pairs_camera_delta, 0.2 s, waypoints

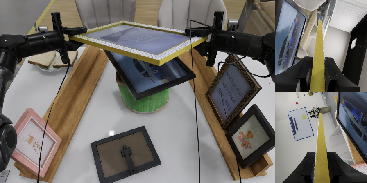R 155 -165 615, -82 -28 50, 3 85 52, 14. L -175 -182 660, 78 -34 52, -2 -85 -52, 14. Camera 706, -1 -67 -75

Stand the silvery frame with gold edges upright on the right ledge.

R: position x=+0 y=+0 z=+0 rotation rx=+0.1 ry=-0.3 rz=-0.3 grip=+40 | L: position x=+0 y=+1 z=+0 rotation rx=+0.2 ry=-0.5 rz=+0.3 grip=-13
